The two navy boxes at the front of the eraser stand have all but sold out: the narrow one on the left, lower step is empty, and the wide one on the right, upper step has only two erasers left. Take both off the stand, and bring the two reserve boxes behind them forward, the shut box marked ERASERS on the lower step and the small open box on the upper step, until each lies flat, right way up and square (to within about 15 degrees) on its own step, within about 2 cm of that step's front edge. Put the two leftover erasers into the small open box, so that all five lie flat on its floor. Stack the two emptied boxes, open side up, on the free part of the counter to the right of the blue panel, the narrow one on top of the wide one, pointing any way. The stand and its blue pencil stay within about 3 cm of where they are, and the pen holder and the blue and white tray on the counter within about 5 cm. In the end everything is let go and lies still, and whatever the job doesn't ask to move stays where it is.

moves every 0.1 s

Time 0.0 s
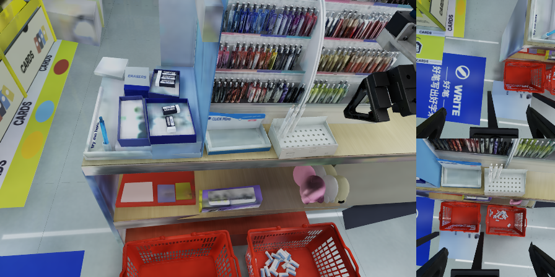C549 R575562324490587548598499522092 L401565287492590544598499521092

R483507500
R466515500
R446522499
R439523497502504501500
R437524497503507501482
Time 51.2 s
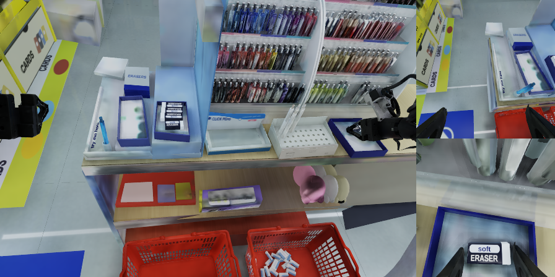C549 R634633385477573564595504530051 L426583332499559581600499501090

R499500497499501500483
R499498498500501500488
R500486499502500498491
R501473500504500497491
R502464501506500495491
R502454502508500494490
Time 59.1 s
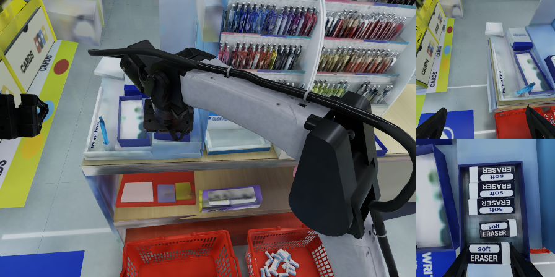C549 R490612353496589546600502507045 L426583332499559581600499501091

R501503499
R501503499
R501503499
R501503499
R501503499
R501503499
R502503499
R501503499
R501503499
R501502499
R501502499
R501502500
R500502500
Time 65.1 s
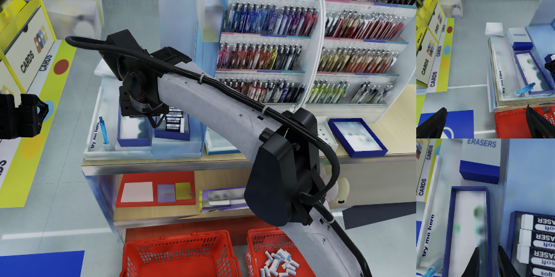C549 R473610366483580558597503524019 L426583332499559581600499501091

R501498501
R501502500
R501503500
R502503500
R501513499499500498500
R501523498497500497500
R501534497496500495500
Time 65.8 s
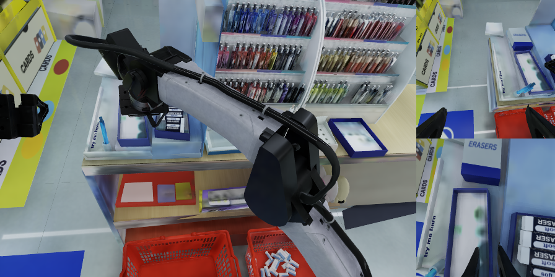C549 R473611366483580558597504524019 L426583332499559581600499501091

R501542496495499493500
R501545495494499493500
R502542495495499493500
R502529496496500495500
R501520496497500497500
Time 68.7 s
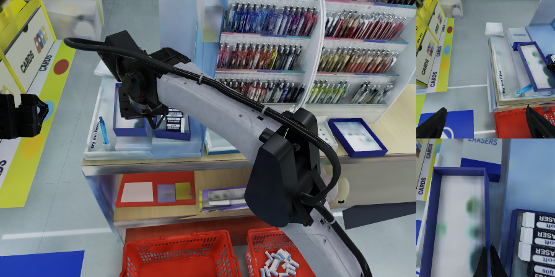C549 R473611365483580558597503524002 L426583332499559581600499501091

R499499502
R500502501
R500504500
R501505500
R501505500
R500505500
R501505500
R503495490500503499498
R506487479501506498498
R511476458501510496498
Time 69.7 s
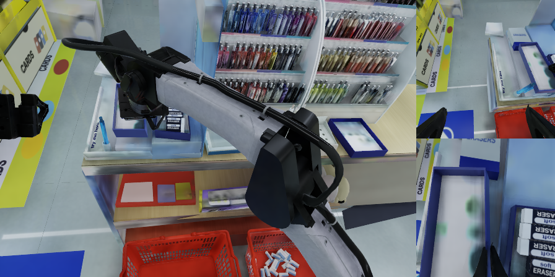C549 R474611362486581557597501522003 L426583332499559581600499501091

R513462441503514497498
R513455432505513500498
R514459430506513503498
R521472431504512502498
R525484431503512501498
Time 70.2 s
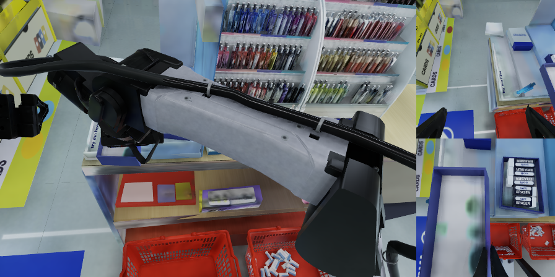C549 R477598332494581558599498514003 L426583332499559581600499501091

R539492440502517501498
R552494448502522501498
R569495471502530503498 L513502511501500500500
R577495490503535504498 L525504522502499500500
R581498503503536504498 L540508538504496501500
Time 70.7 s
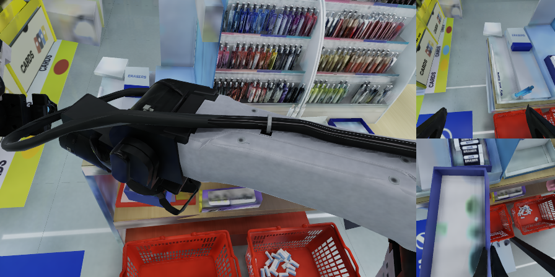C549 R499597313511583555599495487003 L430586336500558581600499501091

R583501510503535503498 L549506548506494501500
R585503514503533502498 L550503553508491501500
R584503514503531501498 L547503554508489501500
R583503515503527500498 L543506556509488501500
R582504516503524499498 L539508558509487501500
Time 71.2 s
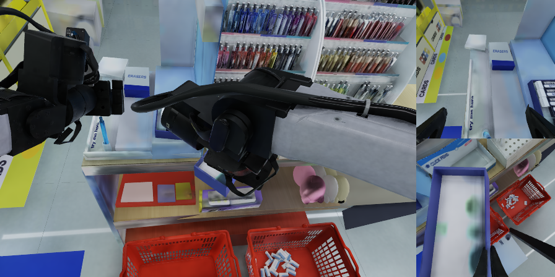C549 R532597319529584547586499448003 L453592359495552585600499507091

R581505518502521498498 L530515561508490501500
R578506520502519498498 L524519563507493501500
R578507520500517497498 L512525565506495500500
R578508518498515496498 L504528565505496500500
R577508517497515496498 L503527557504498500500
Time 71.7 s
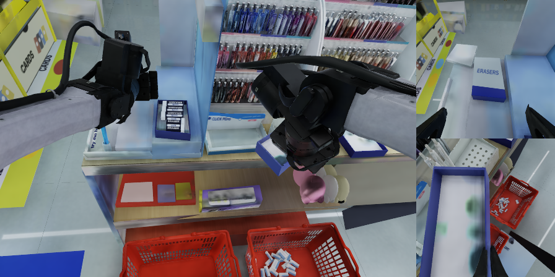C549 R564598329541583538565503424003 L462604386490545589599498513091

R576509516497514496498 L498525549503498500500
R575509516497513496498 L496520539
R574511514495513496498 L498516532
R573513514494513497498 L500508519
R572514518494514498498 L501503509
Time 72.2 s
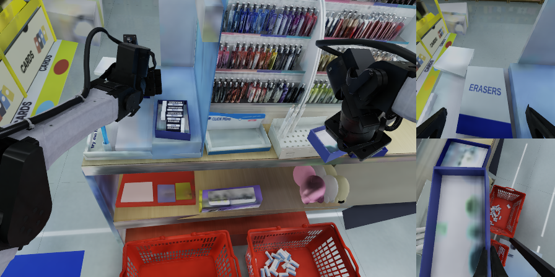C549 R596600336550582526543502410003 L462613399487544589599497515091

R571510523496514499498 L500499504
R571507525497514499498 L501498503
R569511528498516499498 L501501503
R568514531498518499498 L500502502
R553524541501510499498 L500503502
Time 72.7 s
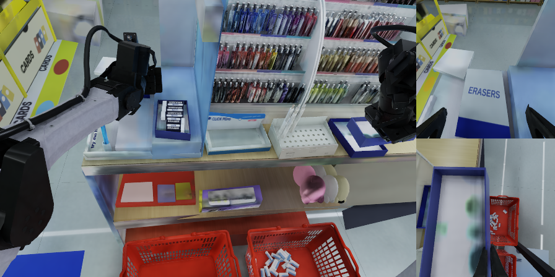C549 R625603349555583513521501402003 L462611400488543589599497515091

R540532547503502498498 L500503501
R520535547502497498498 L499503501
R507535543500495499498
R502531535499496499498
R502527530498498499498
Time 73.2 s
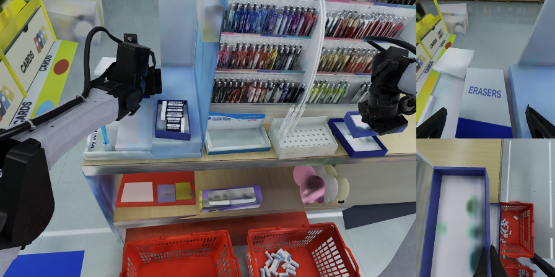C549 R633615366556581517521506402003 L462612400488544589599498515091

R501518519
R499512510
R497507503
R498506503
R497507502
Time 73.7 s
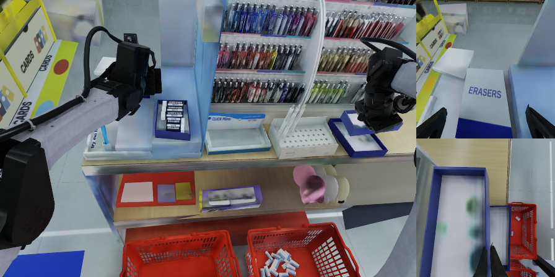C549 R634617369556581517522506403003 L462612400488544589599498515091

R497507502
R498508501
R500506500
R502502499
R502499499
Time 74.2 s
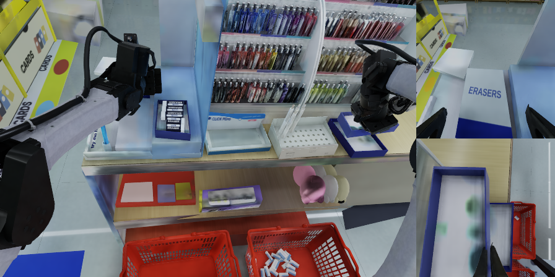C549 R633619370556581516522504403003 L462612400488544589599498514091

R501498499
hold
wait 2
R498508500499500501498 L500508501
R496516500497501501498 L499517503499500501500
R496521500496501501498 L498525504498500502500
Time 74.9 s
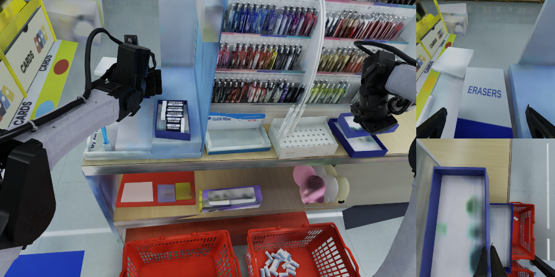C549 R633621370556581515522502403003 L462615401488544589599499514091

R496523499496501501498 L497530504497500502500
R497519499497501501498 L497525502497500502500
R499515498497502501498 L498518501
R499511499 L499514500
R499507500 L500513499
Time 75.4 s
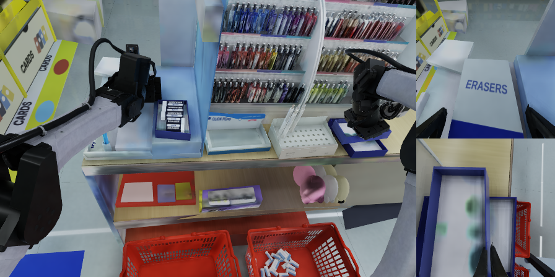C549 R632626369556582511523497403002 L461620402487545588599500515091

R499506500500501501514 L500513498
R499506499500501501507 L500513498497500501500
R499506499500501501509 L500513498497500501495
R499506499 L500513499497500501495
R499492501503501500500 L500512498497500501489
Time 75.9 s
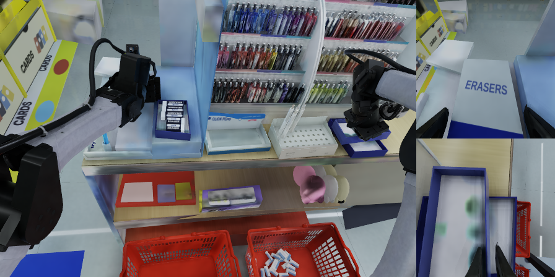C549 R632627369556583510522497402014 L461621402487545588599499515084

R500478502506501499500 L500511498497500501491
R500470503508500499500 L500507498498500501485
R500461503510500499500 L501501499499500501489
R503454494508500499505 L501499499500500500481
R505451484505501499505 L501496499500500500484
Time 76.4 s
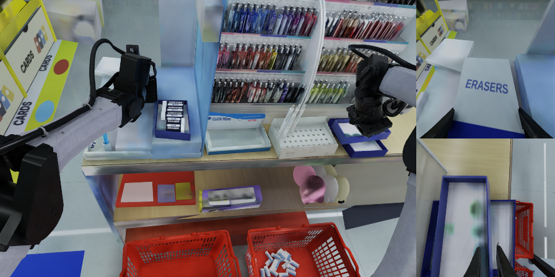C549 R632621370556582513521501402017 L461621402487546588599500515067

R505449471501501500510 L501488499501501500487
R505451464499500501508 L501480500503500499488
R506456466499500501508 L501474500504500499488
R508462470499500501505 L501467500505500499488
R506474479 L501468500505500499490
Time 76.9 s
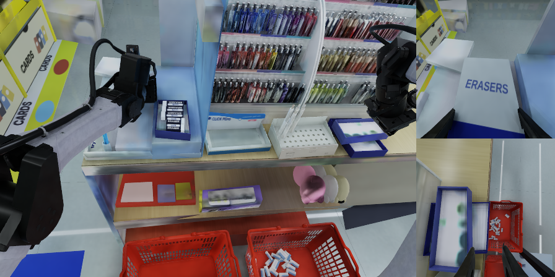C549 R632608360556582510520497402029 L461621402487546588599500515066

R504483487 L501468500505500499490
R503486491 L502468500505501499490
R503486491 L501468500505500499490
R503486491 L501468500505500499490
R503488492 L501469500504500499490
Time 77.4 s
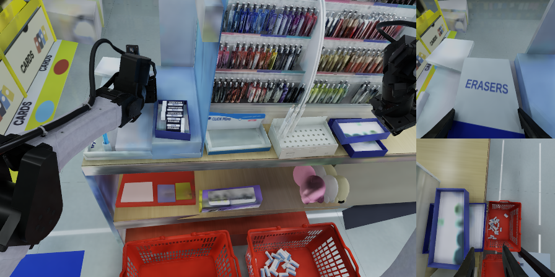C549 R633605358556583510521498402029 L461621401487546588599500515066

R501493495 L501470501504500499490
R499499498 L501470501505500499490
R499503499 L502472502506500499490
R500503500 L501473503506500498490
R500503500 L501475504506500498490
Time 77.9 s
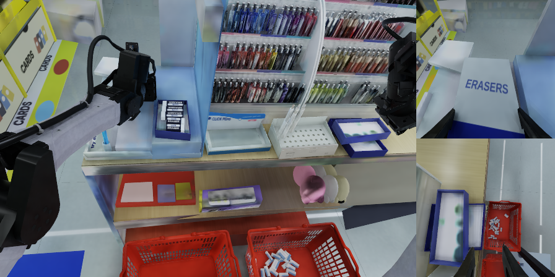C549 R633604357555583511521499402029 L461618401487546588599500514066

R500502500 L501480503504500499490
L501487502503499499490
L501492502
L500495502
L500494502
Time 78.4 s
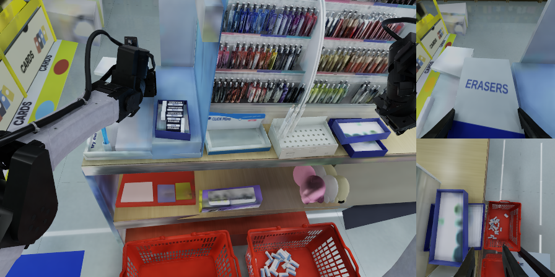C549 R633604357555583511521499402029 L461615401488544589599499514066

L500496501
hold
L500502500
L500502500
L499503500
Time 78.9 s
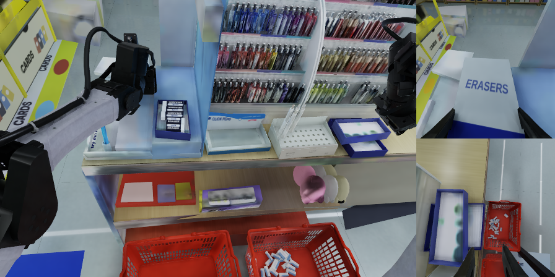C549 R633604357555583511521499402029 L461613402488542590599498514066

L499505499
L500506499
L500506499
L499506499
L499506499
L507498489
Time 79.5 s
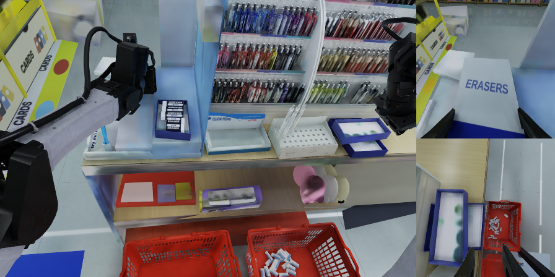C549 R633604357555583511521499402029 L461613402487542590599498515066

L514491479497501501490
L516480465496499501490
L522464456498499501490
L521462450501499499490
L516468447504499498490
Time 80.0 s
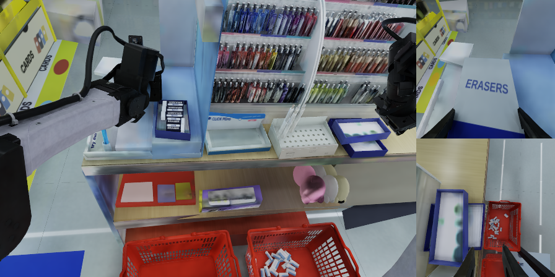C549 R633604357555583511521499402029 L467604387487544589599499515062

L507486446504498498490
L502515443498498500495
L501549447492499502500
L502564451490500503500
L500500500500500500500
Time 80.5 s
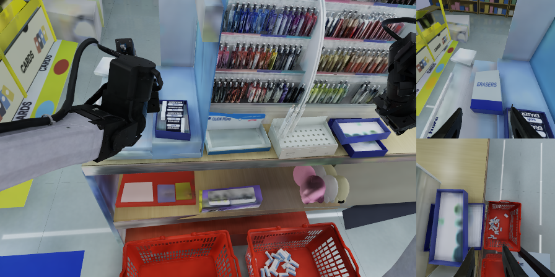C549 R633604357555583511521499402029 L469596369487535593598493517054

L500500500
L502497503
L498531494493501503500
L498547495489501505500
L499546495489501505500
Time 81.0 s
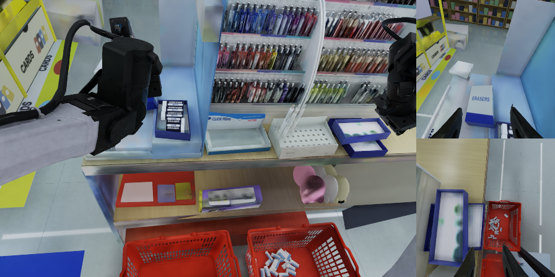C549 R633604357555583511521499402029 L470584371487526596598487516054

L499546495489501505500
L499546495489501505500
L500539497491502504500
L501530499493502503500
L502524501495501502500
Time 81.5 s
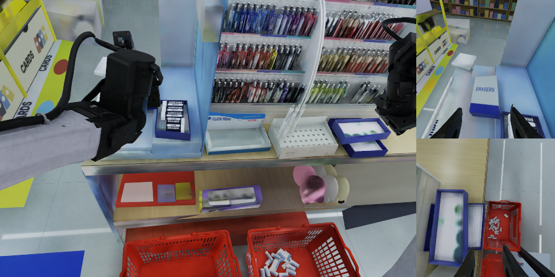C549 R633604357555583511521499402029 L469592369486532594598491517054

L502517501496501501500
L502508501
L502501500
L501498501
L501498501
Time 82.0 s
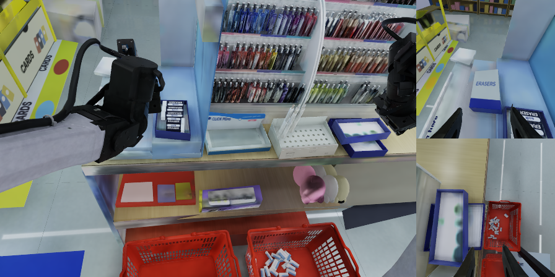C549 R633604357555583511521499402029 L469595369487535593598493517054

L500498501
L500498500
L500498500
L500500502499501499500
L500505507496503496500
L500511514491505492500
L498513521488506487500
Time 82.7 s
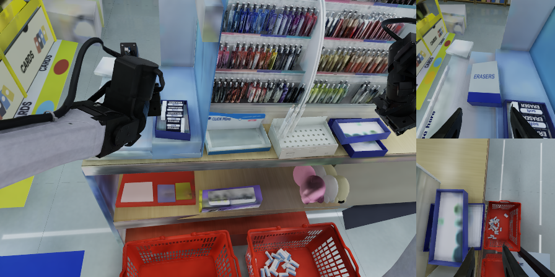C549 R633604357555583511521498402029 L470601370491545589599493514054

L496514522486506482500
L497513519484506479500
L500511514485505477500
L503506510488504479500
L504501507492502483500
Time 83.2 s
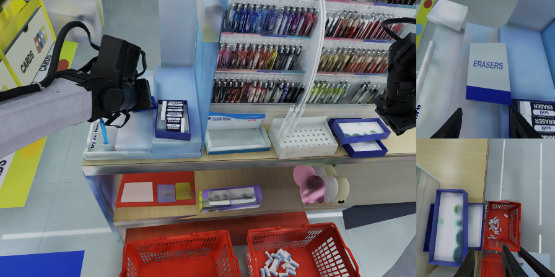C549 R633604357555583511521498402029 L467610374506567574596476514054

L505495506497501488500
L504492506500501493500
L502492505501500496500
L499493506502499497500
L498494505
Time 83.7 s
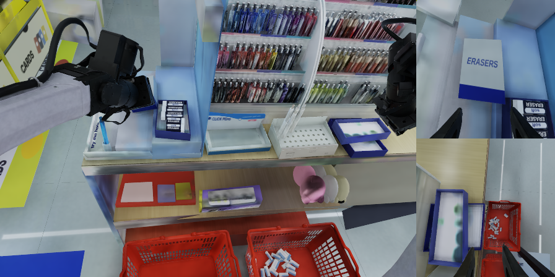C549 R633604357555583511521498402029 L469610374512568572594470513054

L497495505
L497496504
L498496503
L499498501
L500498501
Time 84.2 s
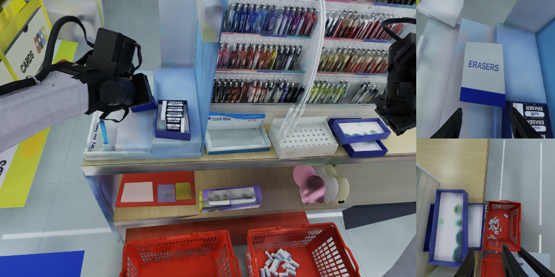C549 R633604357555583511521498402029 L468609375511567573594469514054

hold
hold
hold
L500501511500501501520
L500504521499501501520
L499511526497502501527
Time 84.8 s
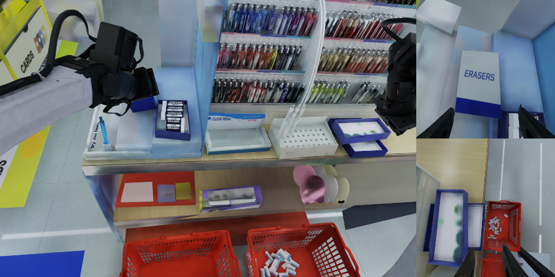C549 R633604357555583511521498402029 L468608380512566574594468514078

L498518525496502502518
L499523515496502502509
L500525506496502502500
L501523499495502502500
L501521497495502503500
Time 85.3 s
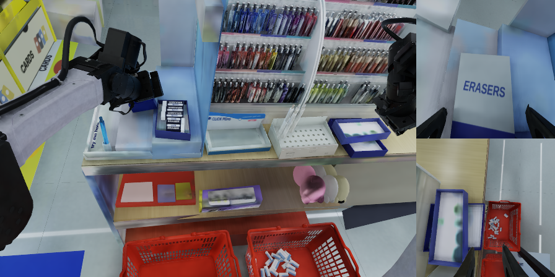C549 R633604357555583511521498402029 L468616386511570571594469515091

L500515497497502502500
L500510497498502502500
L500507497498502502495
L500507497498502502495
L500507497498502502489
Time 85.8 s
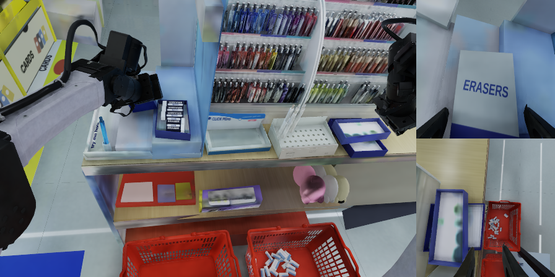C549 R633604357555583511521498402029 L468617386511570570594470515084

L500507497498501502491
L500505497498501501484
L500504497498501501488
L501502498499501500482
L501501498499501500485
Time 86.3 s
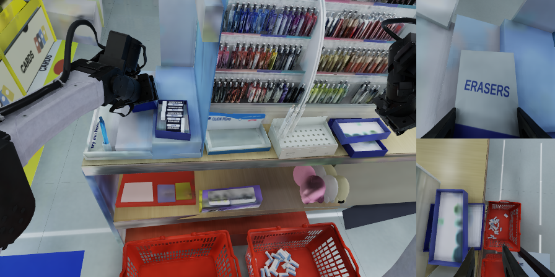C549 R633604357555583511521498402029 L467618386511571570595471514066

L501492498501500500488
L502483499502500500489
L501477499503500499489
L501469499504500499490
L502470499504500499490
L502470499505500499490
L502470500505500499490
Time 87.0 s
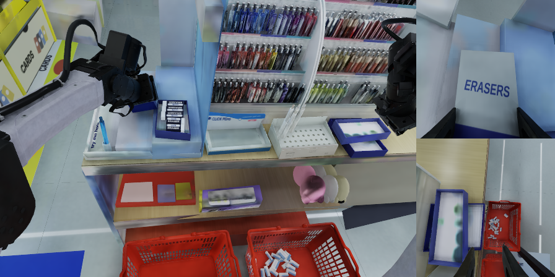C549 R633604357555583511521498402029 L467618386511571570595471514066

L502471499505500499490
L502471499505500499490
L502471499505500499490
L502472499504500498490
L503472500504501498490
L503473502505501498490
L502475503505500499490
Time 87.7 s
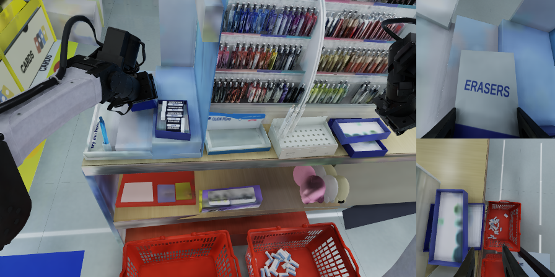C549 R633604357555583511521498402029 L467615385512571570595471514066

L501481503504500499490
L501490503503500499490
L501496503
L501499502
hold
